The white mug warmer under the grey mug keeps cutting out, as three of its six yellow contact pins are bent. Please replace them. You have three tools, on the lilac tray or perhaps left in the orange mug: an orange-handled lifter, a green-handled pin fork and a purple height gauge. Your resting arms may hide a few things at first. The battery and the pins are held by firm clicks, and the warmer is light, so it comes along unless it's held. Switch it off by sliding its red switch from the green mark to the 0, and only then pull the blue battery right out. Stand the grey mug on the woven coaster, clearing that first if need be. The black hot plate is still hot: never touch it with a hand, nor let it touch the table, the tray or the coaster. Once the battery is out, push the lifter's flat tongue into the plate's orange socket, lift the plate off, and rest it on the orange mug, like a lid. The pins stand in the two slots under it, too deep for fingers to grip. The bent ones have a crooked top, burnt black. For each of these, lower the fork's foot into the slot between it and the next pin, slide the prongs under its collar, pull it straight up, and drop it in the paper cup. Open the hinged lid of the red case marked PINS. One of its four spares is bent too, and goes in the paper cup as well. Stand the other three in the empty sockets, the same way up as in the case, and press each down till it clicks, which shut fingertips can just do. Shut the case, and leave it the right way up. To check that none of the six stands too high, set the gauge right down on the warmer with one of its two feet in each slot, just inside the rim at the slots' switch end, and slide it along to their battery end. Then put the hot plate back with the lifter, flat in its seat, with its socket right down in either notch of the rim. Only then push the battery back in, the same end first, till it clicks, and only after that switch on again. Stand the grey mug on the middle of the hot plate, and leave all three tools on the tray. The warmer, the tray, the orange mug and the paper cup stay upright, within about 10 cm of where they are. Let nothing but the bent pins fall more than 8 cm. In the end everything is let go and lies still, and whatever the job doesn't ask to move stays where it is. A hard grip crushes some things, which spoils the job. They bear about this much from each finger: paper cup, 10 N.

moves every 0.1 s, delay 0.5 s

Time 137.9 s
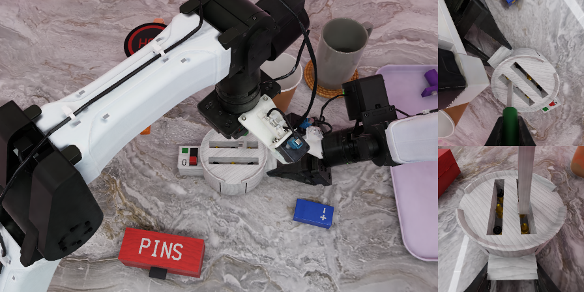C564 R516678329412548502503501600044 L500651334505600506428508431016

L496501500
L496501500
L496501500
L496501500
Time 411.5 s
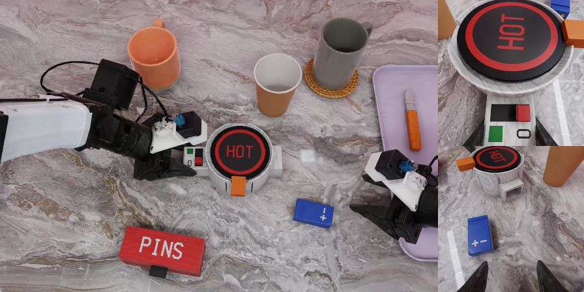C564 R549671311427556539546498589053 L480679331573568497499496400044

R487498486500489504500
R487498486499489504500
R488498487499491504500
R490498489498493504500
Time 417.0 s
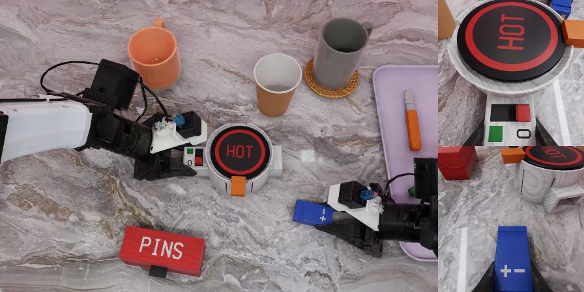C564 R535681305415548521524499597034 L480679331573568497499496400044

R499470531497494497490
R496473530494492499490
R495487523492492501490
R494498513491492502490
R494503508491493503490
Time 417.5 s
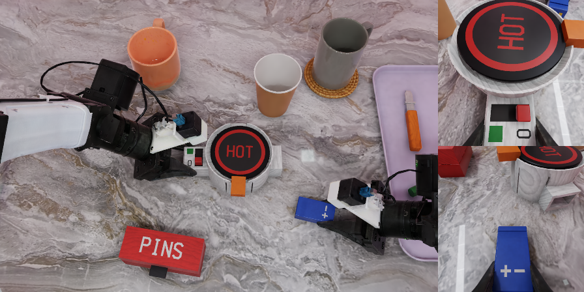C564 R537679307418552524525496597034 L480679331573568497499496400044

R493498509494494504490
R493493510497495505490
R492490508498495506490
R489490504498496507490
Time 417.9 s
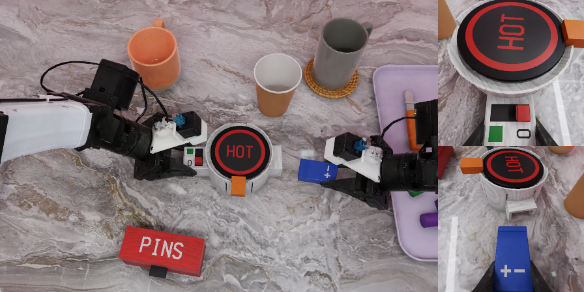C564 R538674321422559521521494598034 L480679331573568497499496400044

R486490501498497507490
R485490500498498508490
R483490501498498508490
R483491503498498508490
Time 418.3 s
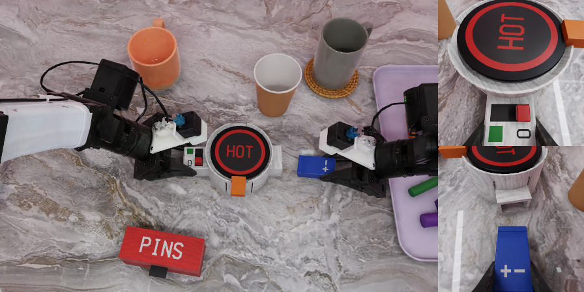C564 R539678326424563515517498599034 L480679331573568497499496400044

R484491503498498508490
R487491501498499507490
R490491500498499507490
R491491499498499507490
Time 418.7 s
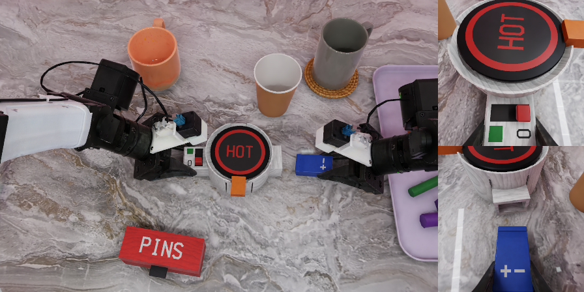C564 R538679327424564513515498599034 L480679331573568497499496400044

R492491499498499507490
R492491499498499507490
R492491499498499507490
R492491499499499506490
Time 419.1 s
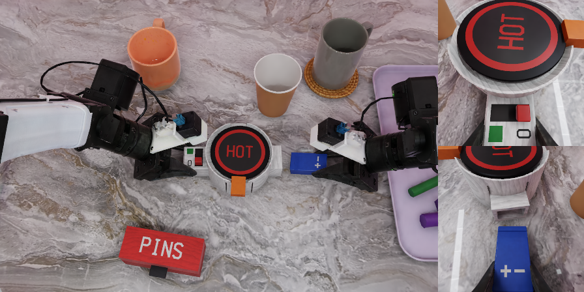C564 R536679328424563512514498599034 L480679331573568497499496400044

R493491499499499506490
R495492500500499505490
R497494501501499503490
R499496501
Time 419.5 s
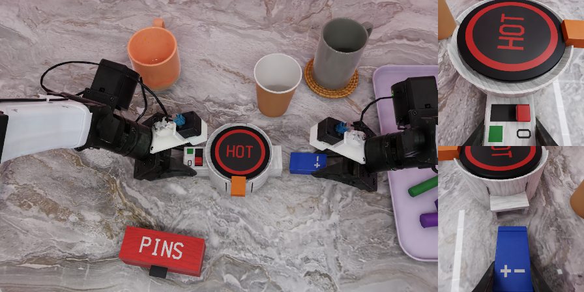C564 R535679328423563512515499599034 L480679331573568497499496400044

R500498501
hold
hold
hold
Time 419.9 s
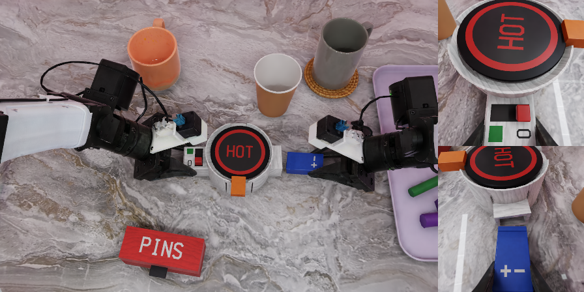C564 R534677327421560511514501599034 L480679331573568497499496400044

hold
R498501501501501500490
R495503503502502501490
R493503502
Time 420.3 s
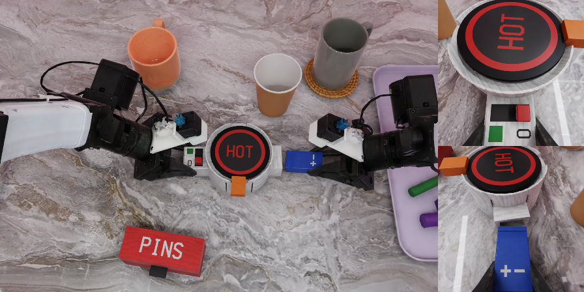C564 R533677328420559510514501599034 L480679331573568497499496400044

R492503499
R494501495
R495499494
R495496492
R494494490
R494494491
R494495491
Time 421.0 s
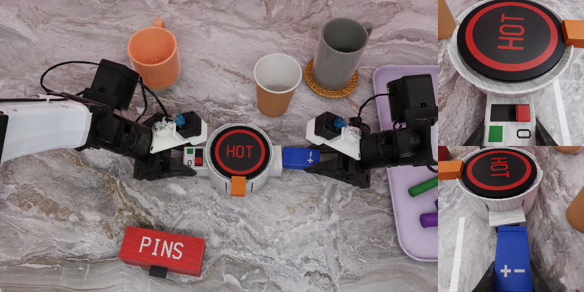C564 R532677329419558513515499599034 L480679331573568497499496400044

R493498493500496503490
R491499494500494505490
R489500495500493507490
R488501496500491509490
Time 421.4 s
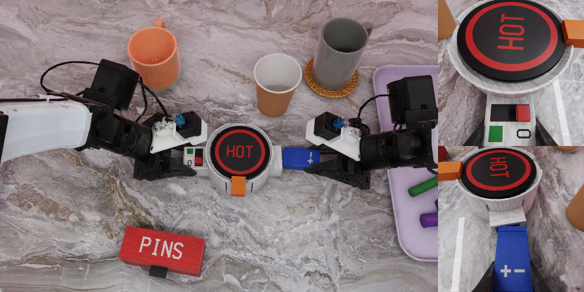C564 R532676328420559514517499599034 L480679331573568497499496400044

R486502497500491511490
R484503498501490511490
R483503498501490510490
R482503498502490510490
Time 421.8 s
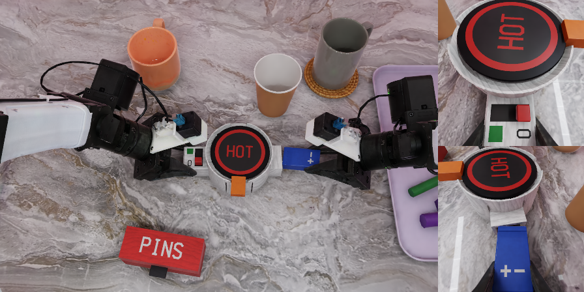C564 R532676328420559514516498599034 L480679331573568497499496400044

R482503497501490510490 L502500499
R482504496501490510490 L503500498
R486501496501492508490 L504500498
R487500494501493506490 L504500497
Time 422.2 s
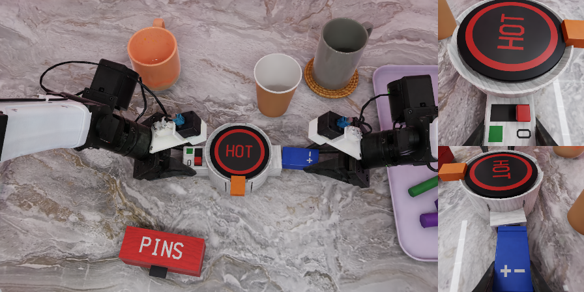C564 R531677329416553510512500599034 L479679331573568497499496400044

R487499493501494505490 L505500497
R487499493501494504490 L505500497
R487499493501494504490 L505500497
R487499493501494504490 L505500497
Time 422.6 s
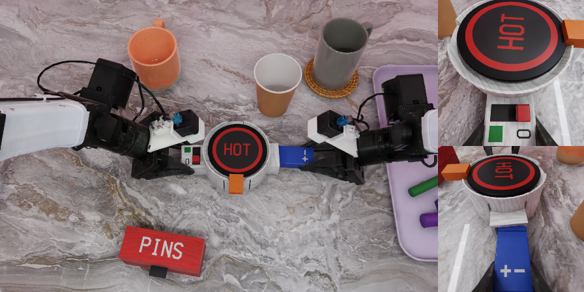C564 R530679331412548506507501600034 L479679332573568498500496400044

R487499493501495504490 L505500497
R487499493501495504490 L505500497
R491498494501497501490 L505500497
R495497494501499498490 L505500497
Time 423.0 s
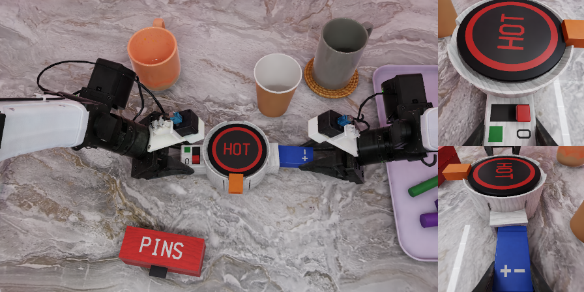C564 R530679331412547505506500600034 L478679332573568498500496400044

R499497495500500495490 L505500497
R501496495501501493490 L505500497
R504496496500503492490 L505500497
R504497496500502494490 L505500497
R506498496499503493490 L504500497
R507497497499504493490 L502500497
R508497497499504492490 L501500497
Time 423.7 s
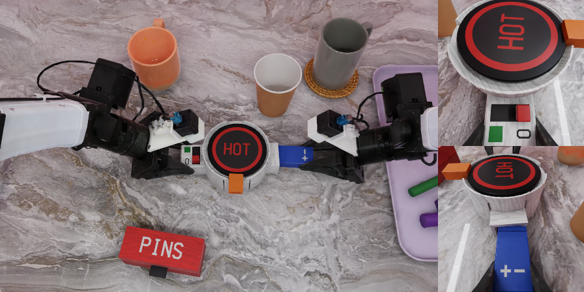C564 R530679331413549505506500600034 L478679332573568498500496400044

R506498497500504494490
R504499497500503496490
R503500497499502497490
R502501497
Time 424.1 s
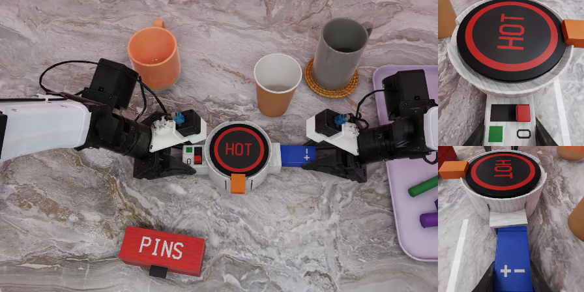C564 R531678331416554507508499600034 L479679332573568498500496400044

R502501497
R502501497
R502502497
R501502498
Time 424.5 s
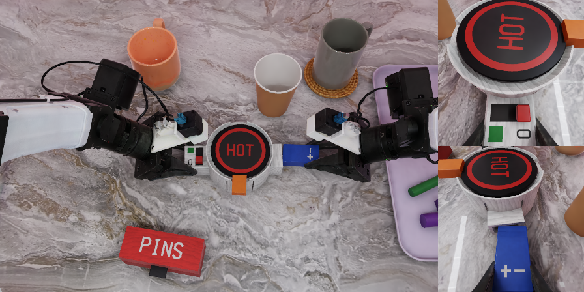C564 R532677331418557509510499599034 L480679331573568497500496400044

R500502498
R500501499
hold
hold
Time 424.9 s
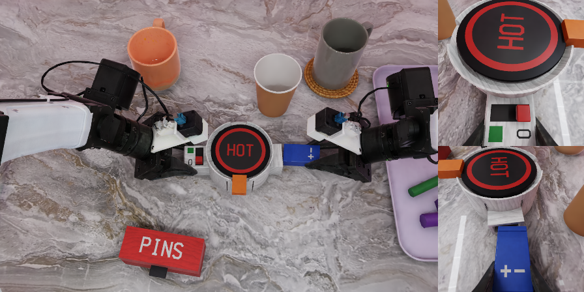C564 R532677331419558510511499599034 L480679331573568497500496400044

hold
R500501497501501501490
R501501493502503501490
R498501494502503501490
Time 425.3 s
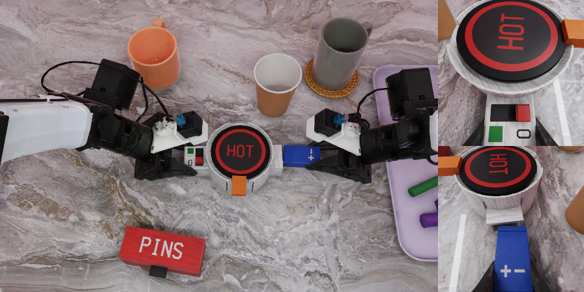C564 R533677330420559510511499599034 L480679331573568497499496400044

R494497500503502501490
R493494506504501501490
R495492504503501500490
R495490501503500501490
R495488500503499501490
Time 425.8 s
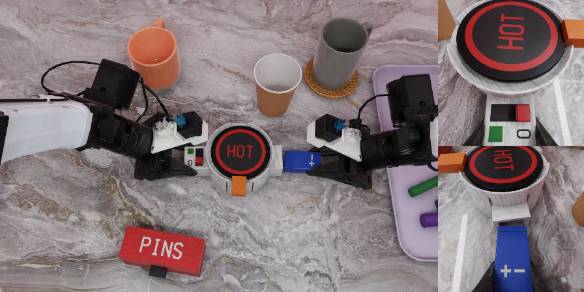C564 R533678327420559510513501599034 L480679331573568497499496400044

R495490500503499502490
R495492500502499503490
R493496501501497505490
R492498502502495507490
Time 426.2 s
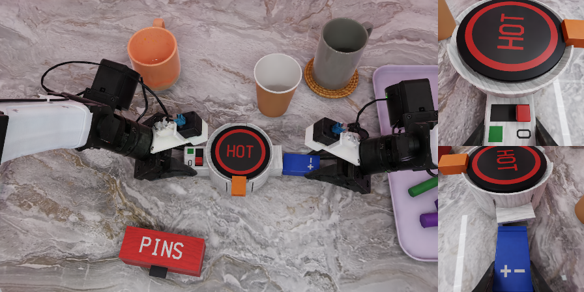C564 R532678327421560511515500599034 L480679331573568497499496400044

R490499503502493509490
R488500504502492511490
R487501505502491512490
R485500505502490513490
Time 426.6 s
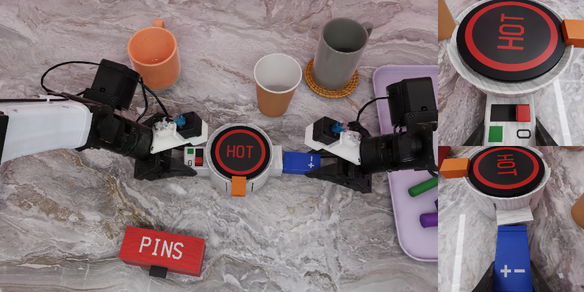C564 R532676326422561513515499599034 L480679331573568497499497400044

R484500505503490513490
R483499505503490513490
R483499505503490513490
R483499505503490513490 L503500500
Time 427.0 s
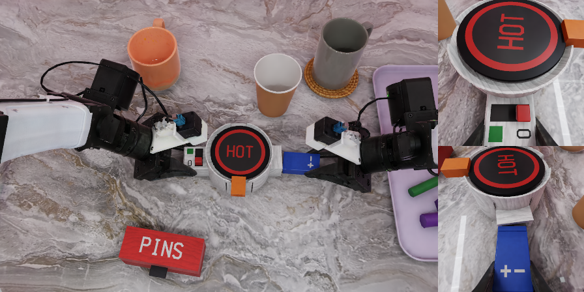C564 R532677327419558511513499599034 L480679331573568497499496400044

R485498503503491511490 L503500500
R485496501503493509490 L504500500
R486495501503494508490 L504500500
R486496501503494507490 L504500500
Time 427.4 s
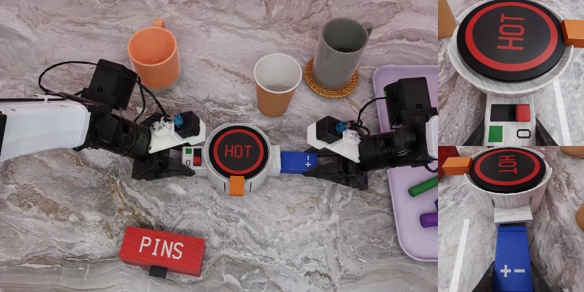C564 R531679328415553507508500600034 L479679331573568497499496400044

R486496501503494507490 L504500500
R486496501502495507490 L504500500
R486496500502495507490 L504500500
R486496500502495507490 L504500500
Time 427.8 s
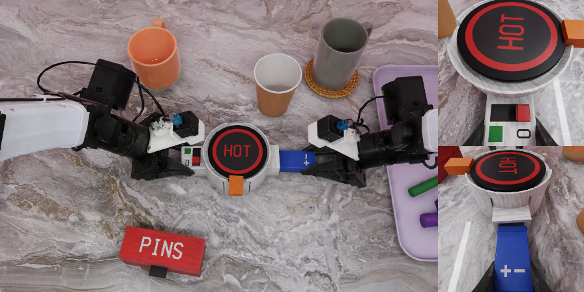C564 R530680329413549504505500600034 L479679331574568497499496400044

R490495500501497504490 L504500500
R494494500501500501490 L504500500
R497493500500502498490 L504500500
R500493499500503496490 L504500500
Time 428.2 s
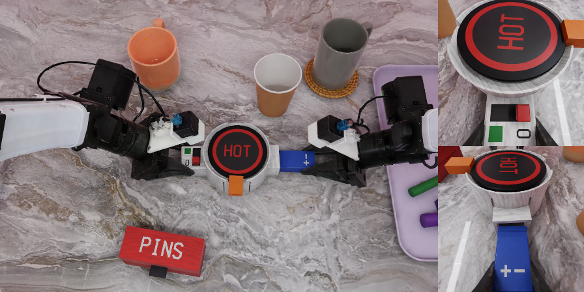C564 R530680330413549504504500600034 L479679331574568497499496400044

R502493500500504495490 L504500500
R503495500500503496490 L504500500
R505498500499504495490 L503500500
R507498501499505494490
R507498501499505495490
R505499501499504496490 L499500502
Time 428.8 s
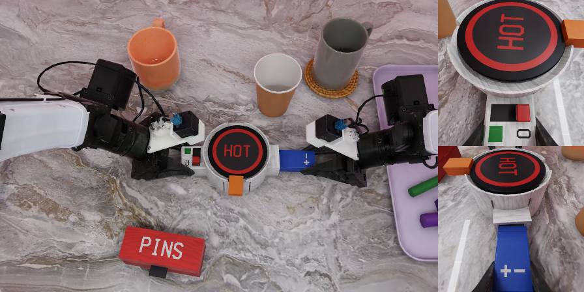C564 R530678329415552506507499600034 L479679331574568497499496400044

R503500501499502498490 L499500502
R502502501 L499500502
L499500502
L499500502
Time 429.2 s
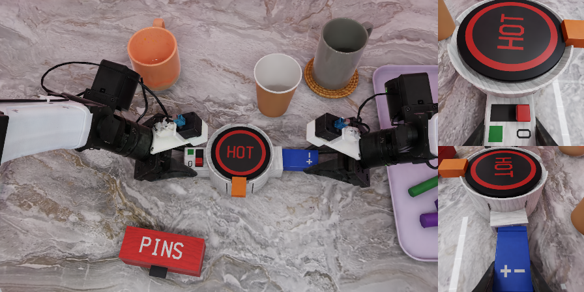C564 R532677329418557509510499599034 L480679331574568496499496400044

L499500502
L499500502
L499500502
L499500502
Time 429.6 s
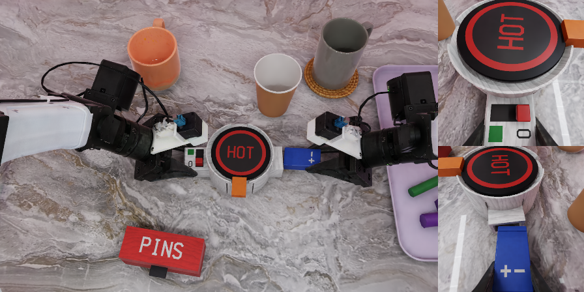C564 R533677329420559510512499599034 L480679331574568496499496400044

L499500502
L499500502
L499500502
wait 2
R499501498
R499501497499501500490
R497500496
R495500495
R495497494
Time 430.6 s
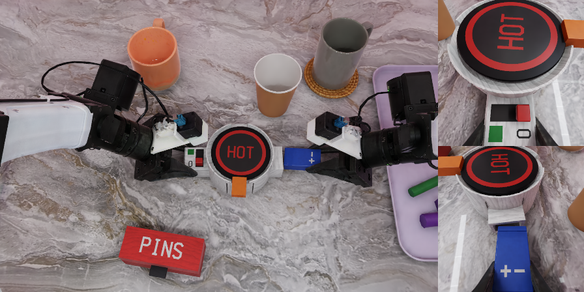C564 R533677329420559510512499599034 L480679331574568496499496400044

R496494495
R498491495
R498489495
R498491495
R498492495
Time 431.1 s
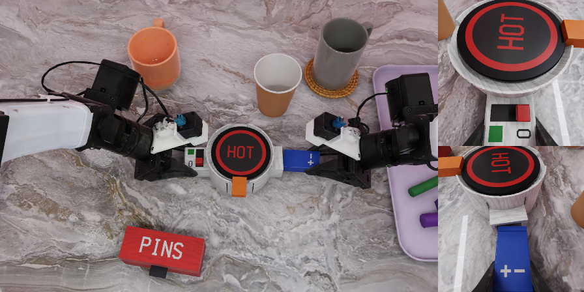C564 R532677328420559510513502599034 L480679331574568496499496400044

R495494497502498504490
R494495497502496507490
R492496498502494509490
R490497499502492511490
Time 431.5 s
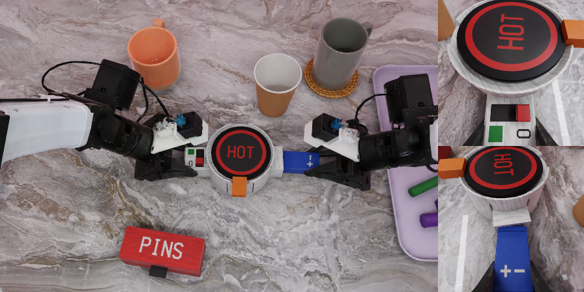C564 R532677327421561510514502599034 L480679331574568496498496400044

R488498500502491512490
R489498500502491512490
R490498501502492512490
R491499501501492511490
